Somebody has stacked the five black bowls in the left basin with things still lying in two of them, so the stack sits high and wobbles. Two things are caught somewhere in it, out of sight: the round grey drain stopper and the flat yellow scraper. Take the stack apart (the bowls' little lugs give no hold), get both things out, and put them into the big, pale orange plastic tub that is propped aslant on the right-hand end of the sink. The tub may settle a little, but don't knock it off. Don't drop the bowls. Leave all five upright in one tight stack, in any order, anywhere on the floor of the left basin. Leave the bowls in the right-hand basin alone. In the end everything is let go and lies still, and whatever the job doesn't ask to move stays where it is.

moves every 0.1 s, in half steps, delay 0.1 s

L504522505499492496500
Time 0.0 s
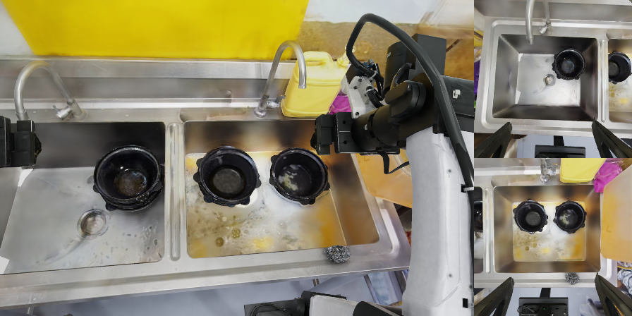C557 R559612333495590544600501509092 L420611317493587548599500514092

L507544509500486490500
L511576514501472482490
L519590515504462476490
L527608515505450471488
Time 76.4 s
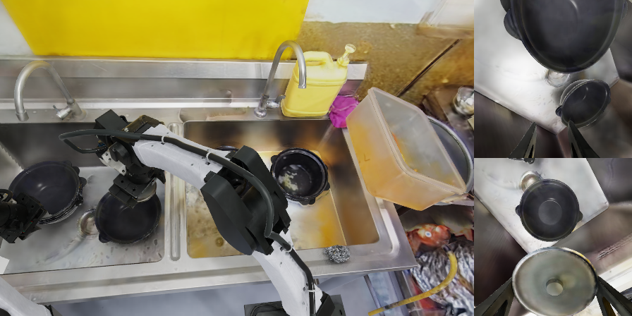C557 R462677335485598509551500586087 L399706320515595528552468579034

R628384512513544513490 L609562484500512487500
R634394512514548512490 L612564478498512484500
R631396515515548513490 L612566474498512484500
R631400512515548513490 L598558472496510485500
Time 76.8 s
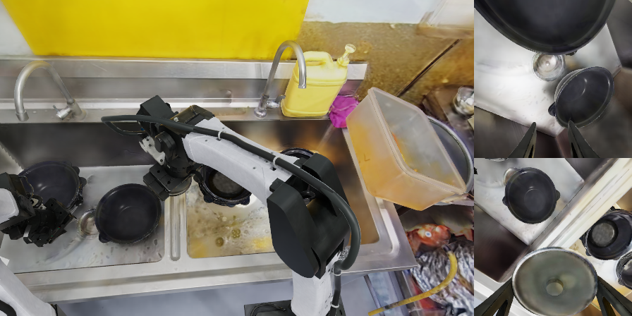C557 R484663334486598515568499573087 L412714321518593531557464574034

R634402510515548513490 L585548472495508486500
R637404507516546511490 L559532475493504488500
R639408506516546511490 L542522475494502489500
R640412507517544509490 L530516477495502491500
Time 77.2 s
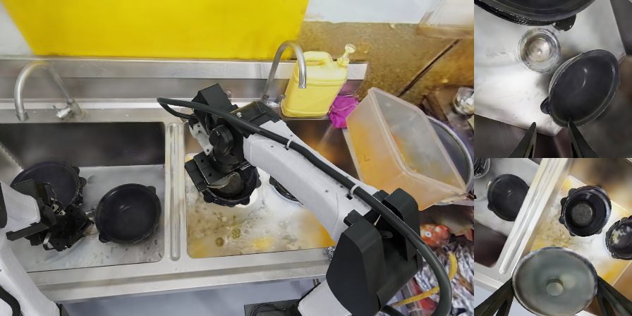C557 R507651334487596523584499554087 L420719321521593531558463572034

R641416509517542509490 L528516478494504492500
R641420509518540506490 L528516478494504492500
R640424510518536506490 L527516479495504494500
R639426513519530505490 L524512482495504494500
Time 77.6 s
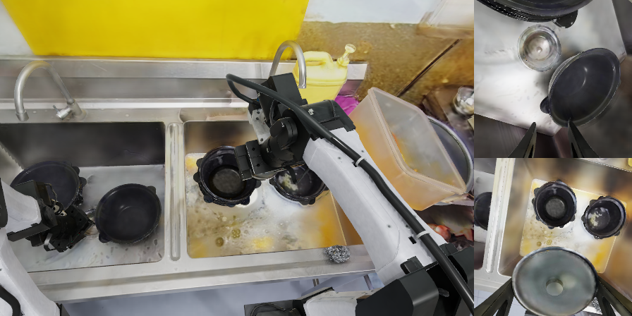C557 R531641336492594532595498530087 L422719320522593530557462573034

R639426516521528507490 L514506489
R636424521525524506490 L506502498
R633416528529522505490 L503502498
R631412532532518503490 L503502498
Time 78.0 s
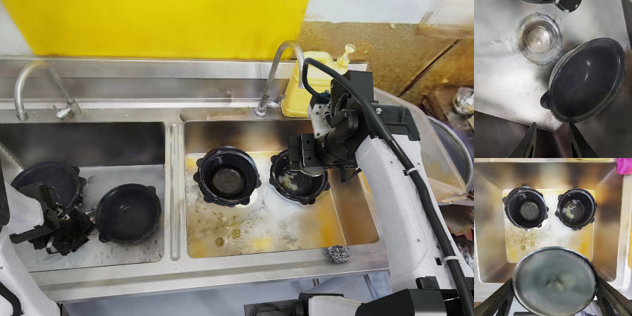C557 R557636338499593537600499507087 L424720318525593529557462573034

R632410536534516501490
R634422542531514501490
R637432548528512501490
R638448550524508499490
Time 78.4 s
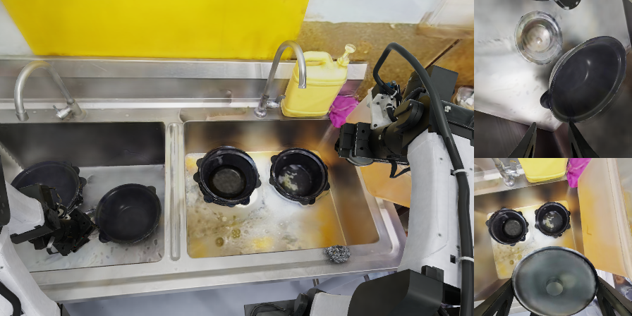C557 R584628342505588547599500489087 L424721318525593529557462573034

R639454551523502497490
R639466551520496497490
R639476554519490495490
R637488555518484494490
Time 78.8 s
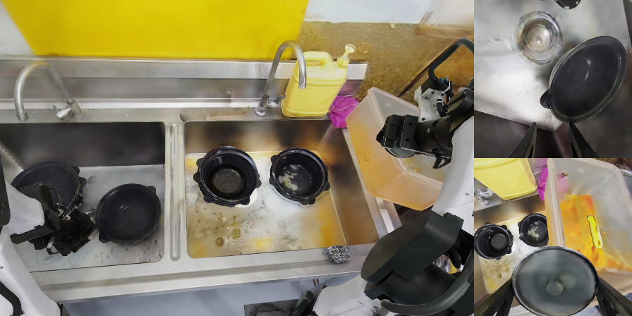C557 R605628348507586550599502484087 L424721318525593529557462573034

R637494555515480493490
R623492551514478492490
R610492544512478493490
R581482536512482493490
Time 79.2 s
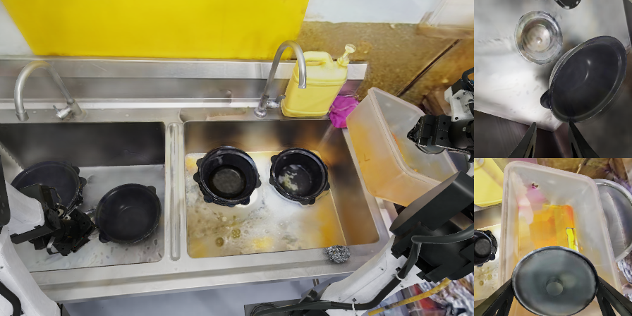C557 R628634355504586551599502489087 L424721318525593529557462573034

R561474529514486492490
R535468519514490492490
R519464511512492493490
R509466505512494496490
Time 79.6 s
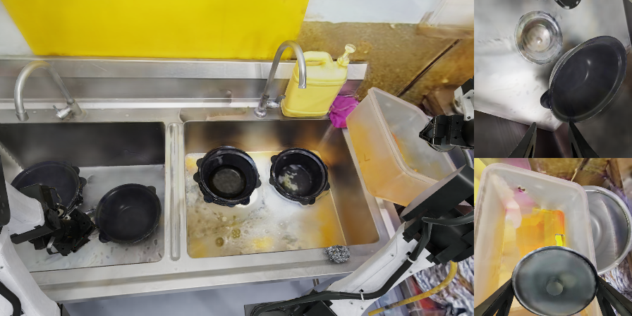C557 R636635359502586552600501494087 L424721318525593529557462573034

R509468505512496496490
R509472505510498497490
R511472504510498497490
R509474505509498498490
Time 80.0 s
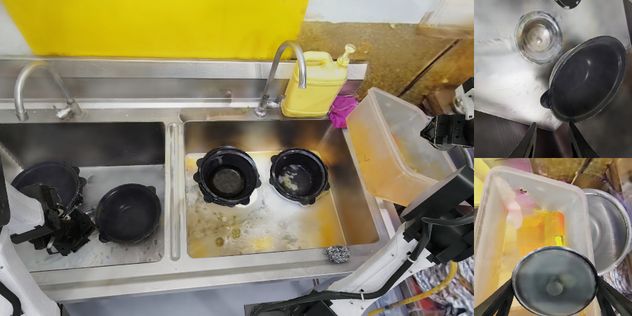C557 R637634359502585553600500496087 L424721318525593529557462573034

R504484502
R500496503
hold
hold
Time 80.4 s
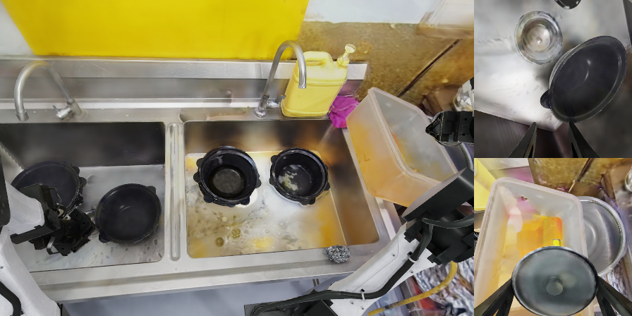C557 R638631359503583556600499497087 L424721318525593529557462573034

hold
hold
hold
hold
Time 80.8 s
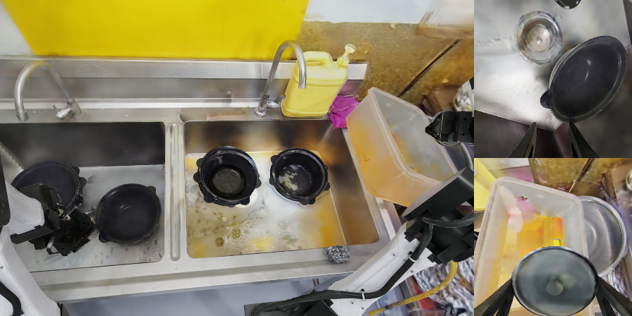C557 R638631360502583556600500497087 L424721318525593529557462573034

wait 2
R496518505497502502490
R491536515494502505490
R486564524490502510490
R480592533487502515490
R473612537482502519490
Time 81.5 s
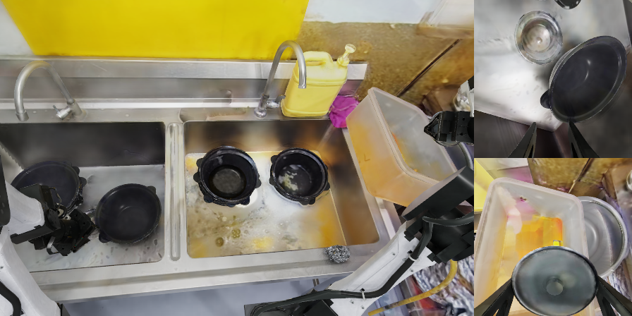C557 R638634361501583556600501496087 L424721318525593529557462573034

R471614538480504520490
R473608534481504518490
R475602532482506516490
R477590526483504514490 L503516500506500495500
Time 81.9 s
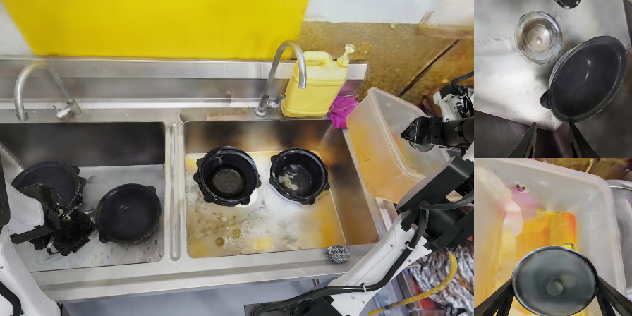C557 R634652368492587548599511496087 L424721318525593529557462573034

R478582517483504511490 L508534501511500491500
R480570513483504508490 L516546501510500487495
R482558509484502505490 L522546498507500487495
R483556508482502504490 L518538506507500489500
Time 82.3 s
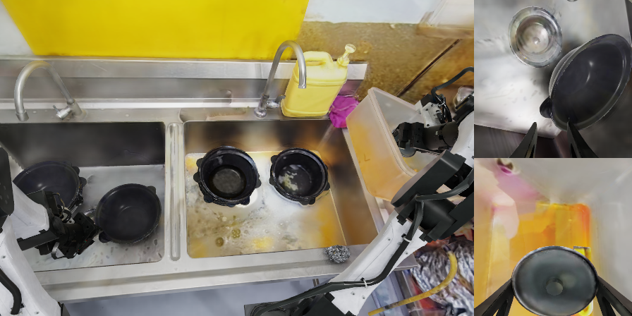C557 R631662370487590542598517495087 L426727319527591533557458570031

R482558506481500502490 L515534513504498492500
R484550505483500501490 L514528517502498493500
R485542504486500501490 L511524527504498495500
R490526503489502499490 L502510532506500498500
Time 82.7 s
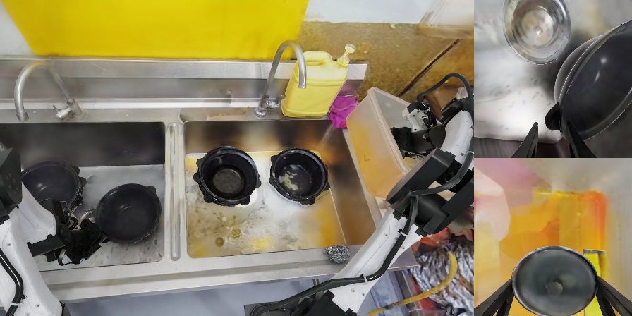C557 R628671371484592535598519494087 L428734317530590532555456571030

R494514502493502498490 L497500528507498499500
R495504504 L496494524507498499500
R495502504 L496494521506500498500
R495504504 L498496520
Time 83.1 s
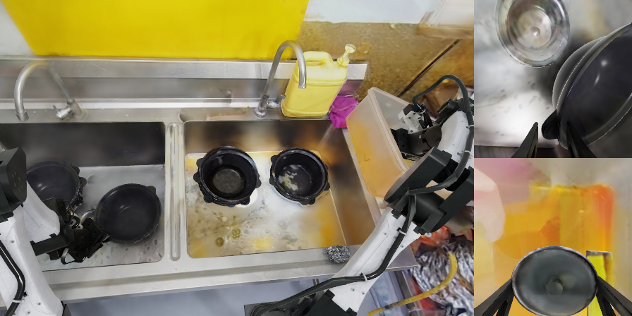C557 R628673371484593533598519493087 L429735319529590533555456571030

R494506502 L498496520
R494506502 L497496515
R496504501 L499498506
R499504498
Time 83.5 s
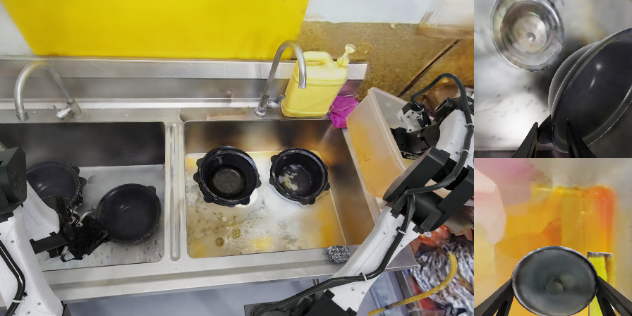C557 R627673371485594532598518493087 L428735321530589535555454570030

R502504499
hold
hold
hold
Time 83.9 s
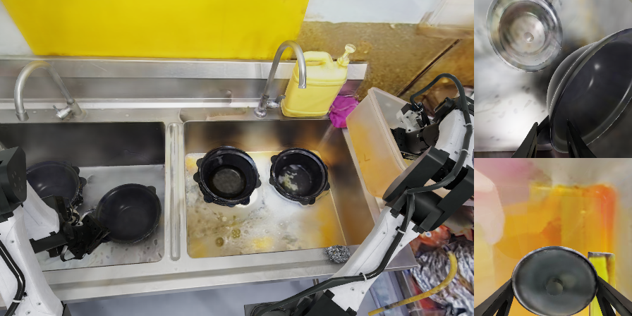C557 R627674371485594531598518493087 L429735321531589535555454570030

hold
hold
R500498500500500500514 L500500500501500502469
R500498500500500500506 L500500500501500502469
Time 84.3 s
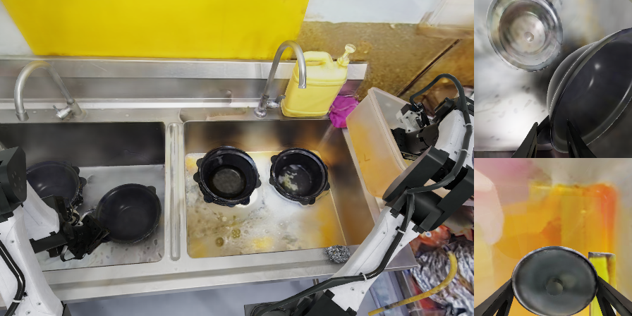C557 R627674371485594531598519493087 L429735321531589535555454570008

L500500500500500500492
L499502496
L499502496
L499502496
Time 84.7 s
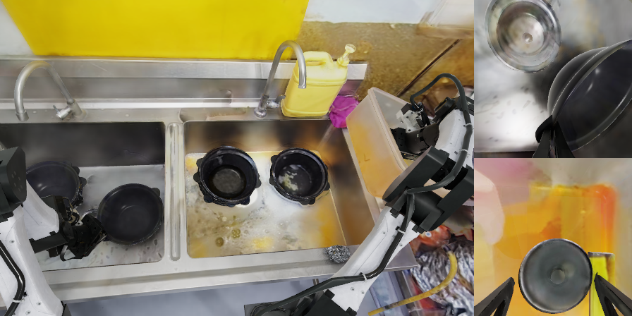C557 R627673371485594531598518493091 L429734322531588536554453570002

L499502496
L499502496
R506478498506500498500 L499490496
R513456497515500496500 L499478496
R519426495522502493500 L497452500
R523394490528502491500 L497428502
R530362477532500485500 L495400516511500504498
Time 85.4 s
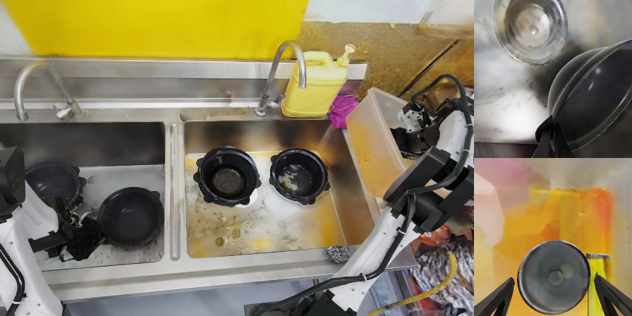C557 R628672371485593534598518493091 L429733318531590530554458573003

R531346468534498481500 L494380538520502502498
R528350461531496481500 L495374549524502499497
R524360456528494481500 L500378548525502496498
R517372454525494480500 L504400540522502496498
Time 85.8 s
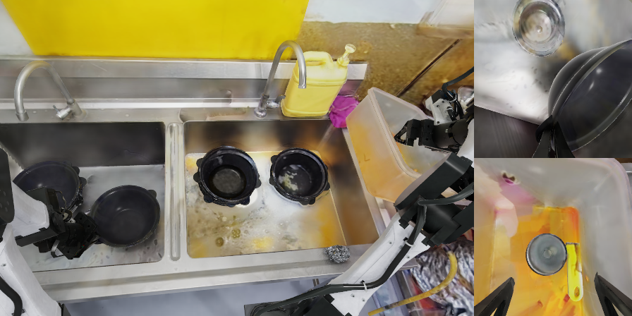C557 R635653367494588547599511493091 L428720316527592527555462574003

R515376451522494480500 L507418535521504494498
R508394458519494485500 L507440535521502494498
R504412466516494488500 L506452533519502495498
R501436482513494490500 L507458535519502495498
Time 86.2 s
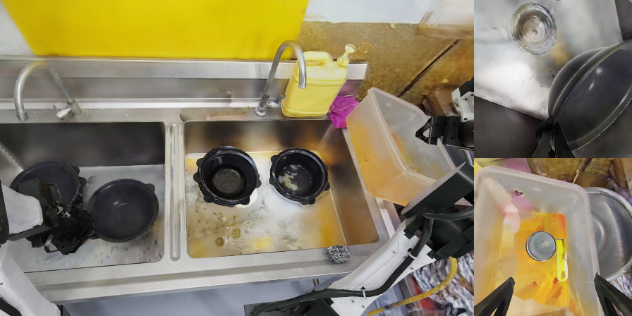C557 R638639361499584554600504494091 L427713317527592528555461574003

R497444490513496490500 L509458534519502495498
R497446492511496491500 L509458534519502492498
R495448491511496491500 L509458534519502492498
R497450492511498491500 L511464530517502492498
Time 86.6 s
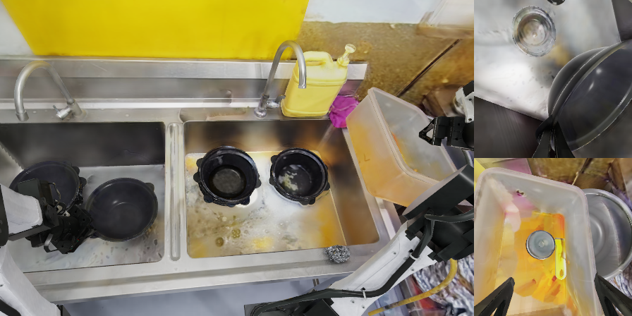C557 R638638360499584555600504495091 L427712318526592529555461574003

R497452492511498491500 L512474521514502492498
R497458492509498493500 L511486514507502492498
R498480494 L508494507504502495498
R500504497 L504498505
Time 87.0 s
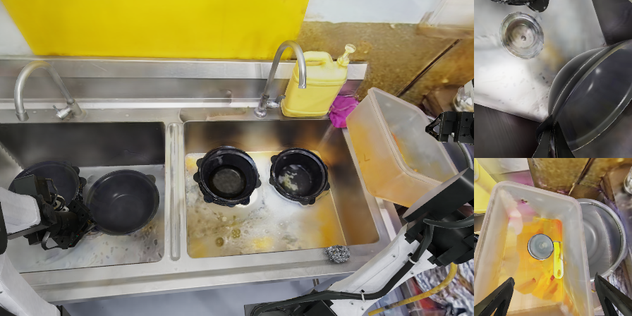C557 R638630360502581559600500496091 L428709321529589534555455571002

R500518500 L501498504
R500516500
R501512502 L498500504
R501510502 L498500504
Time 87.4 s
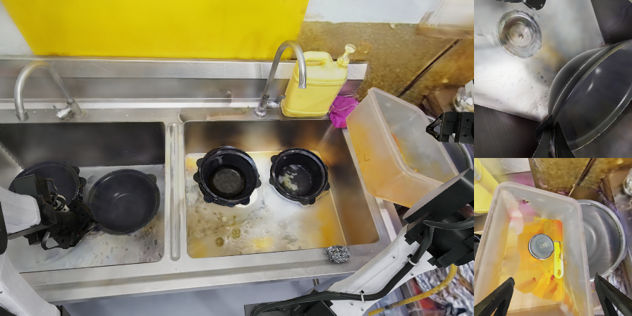C557 R638630359502581559600500497091 L429708321530589535555454570002

R501508502 L497500502
R501508502 L497500502
R501506502 L497500502
R501506502 L498500504
R501506502 L497500502
R501506502 L497500502
R501506502
R501506502
R501506502
R501506502 L498500504
R501506502
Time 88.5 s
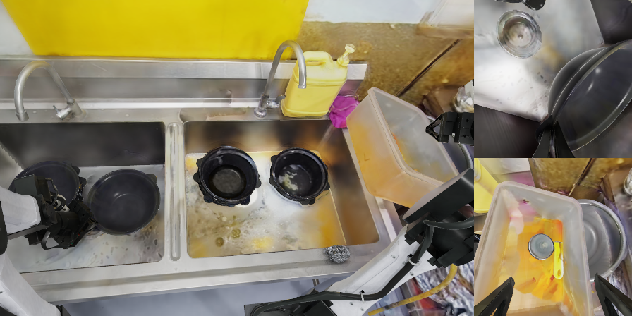C557 R638631359502581559600500497091 L429708321530589535555454570002

R500502500
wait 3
L493492498499492498498
L485484497499486498498
L471468495496472498498
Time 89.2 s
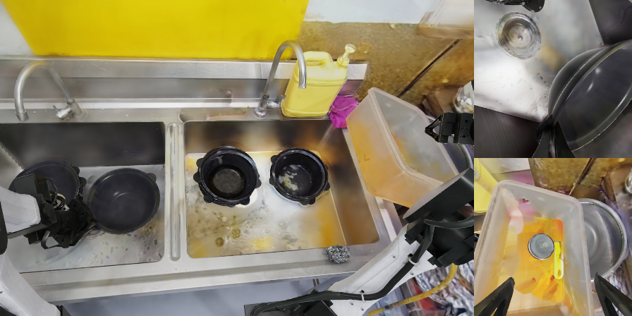C557 R638631360501581559600500497091 L428708321530589535554454570002

L459452496495462496498
L436448499498446497498
L421452503499436498498
L410468504497430500498
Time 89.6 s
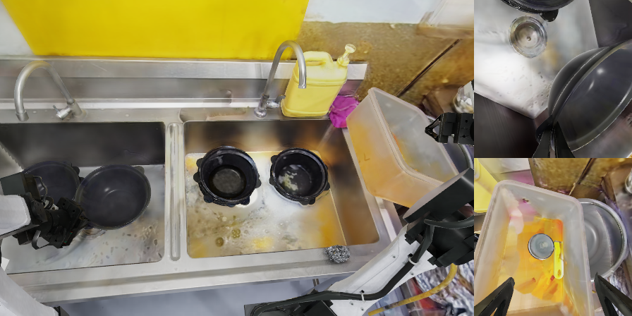C557 R638631360501581559600500497091 L424702320526589538539454580002

L406480503496428501498
L402490505496428501498
L397492511497428502498
L395492518501434504498
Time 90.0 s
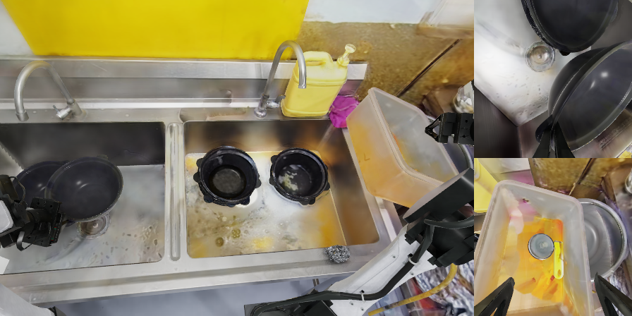C557 R638631360501581559600500497091 L412700321514589543510456589002

L397498517498440504498
L400510512496448501498
L401520506493454501498
L412542505492462503498
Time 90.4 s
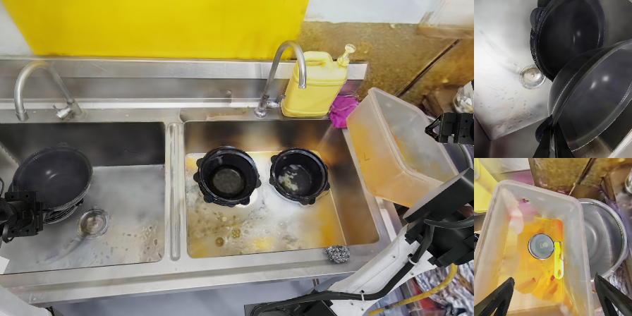C557 R638631360501581559600500497091 L398698325502589546485454588002

L422558507494470505498
L447580503494480505498
L466592496494486505498
L477586490492488503498
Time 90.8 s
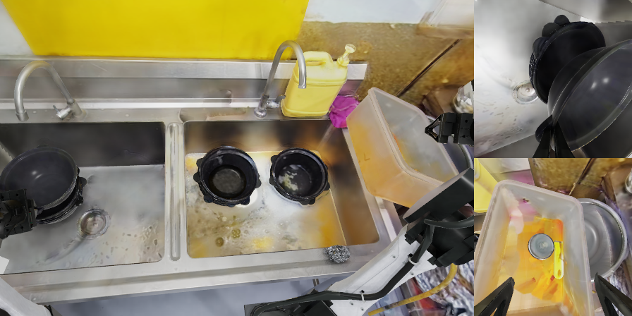C557 R638631360501581559600501497091 L389707328496588547475454585002

L481576489492490503498
L479562493494492505498
L477552500495492506498
L483546498494494505498
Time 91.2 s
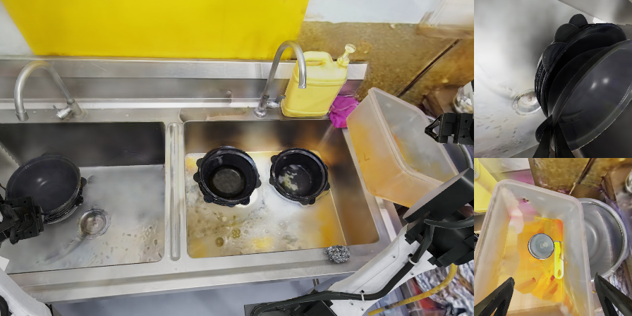C557 R638632359501581559600501497091 L389718329496589546474454585002

L486546495492494503498
L488536491492494503498
L492528486492496503498
L495520486494498505498
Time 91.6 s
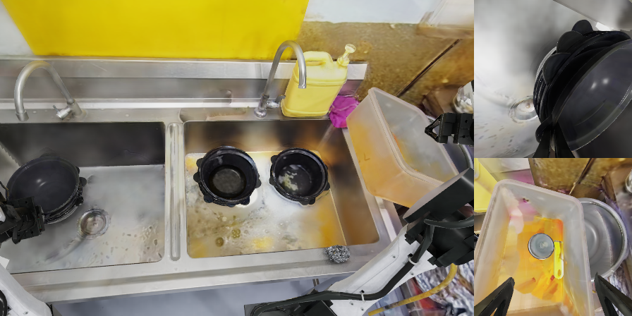C557 R638632359501581559600501497091 L387722330495589546472454584003

L496520488494498505498
L495520486494498505498
L496518485494498505498
L497516487492498503498
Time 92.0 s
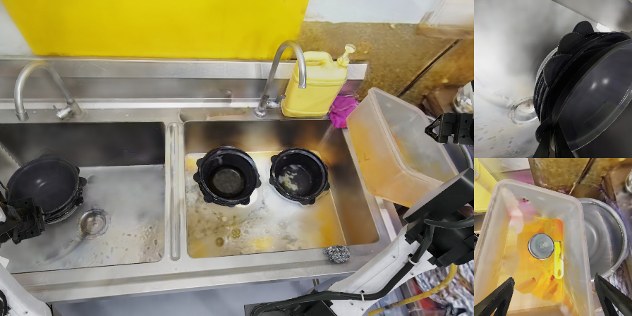C557 R638632359501581559600501497091 L386722330494589546471454584003

L499512488494500502498
L499508493
L502504496
L502502496
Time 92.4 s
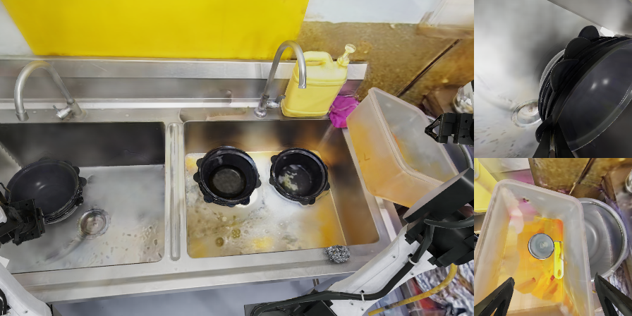C557 R638632359501581559600501497091 L386724329492589544471456585002

L502502496
L502502496
L502502496
L502502496
hold
L502502496
hold
L503502498
L503502498500500500522
L502502499500500500522
L502502496497498500514
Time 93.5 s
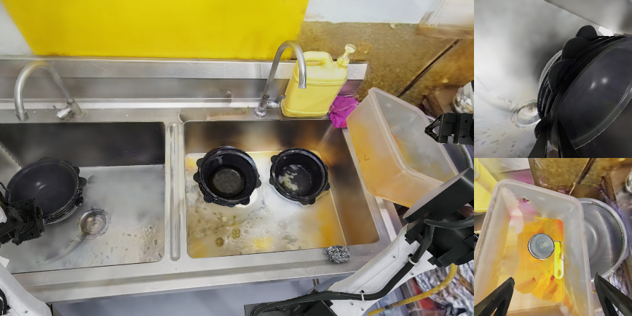C557 R638632359501581559600501497091 L386723329492589545473455585016

L501504494
L501504494
L501504494
L501504494
L501504494
L501484489492498499500
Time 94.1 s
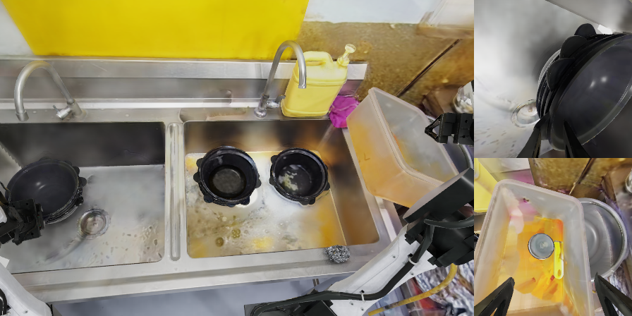C557 R638632359501581559600501497091 L386723330493589545473455585023

L504464482485498497500
L496432485484500499500
L488406491484500505500
L486394488490504510500
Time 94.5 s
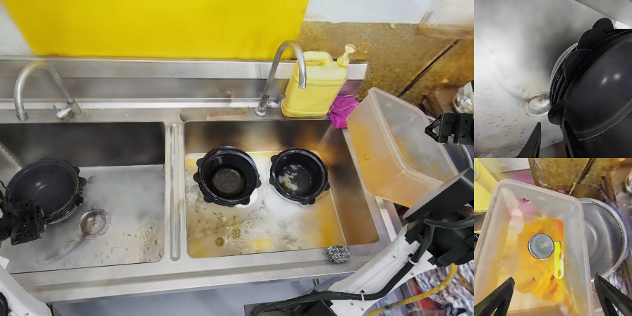C557 R638632359501581559600501497091 L391719323500595531469471590023

L480384498499508516500
L484378495506512518508
L491382489508514517508
L496408485507514515506
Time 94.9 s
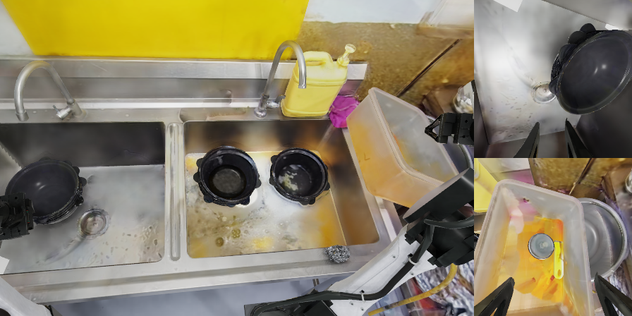C557 R638632359501581559600501497091 L390704321497595530473471592029

L501434482504512512500
L504468482501508507500
L502484483501506504500
L500492487
